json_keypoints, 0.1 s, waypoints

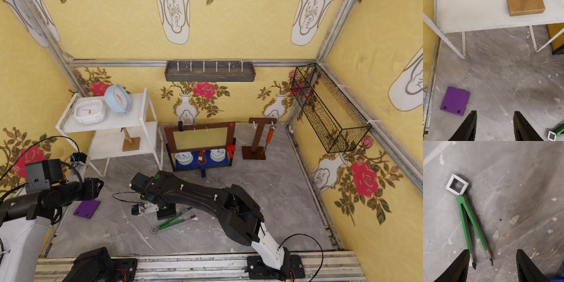R 192 102 83, 8 9 -99, 96 24 10, 53. L 236 345 215, 62 0 -78, 2 -100 1, 44. Camera -63 -63 801, 65 -2 -76, -2 -100 1
{"right": {"points": [183.0, 90.9, 202.2, 157.0, 93.4, 79.5, 227.4, 111.2, 86.6]}, "left": {"points": [162.0, 344.6, 309.2, 237.0, 313.0, 215.3, 235.9, 377.0, 214.7]}}

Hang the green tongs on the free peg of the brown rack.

{"right": {"points": [160.8, 107.6, 199.0, 124.3, 89.4, 80.1, 192.2, 120.5, 78.0]}, "left": {"points": [162.3, 344.6, 308.8, 237.7, 313.3, 215.1, 236.3, 377.3, 214.5]}}
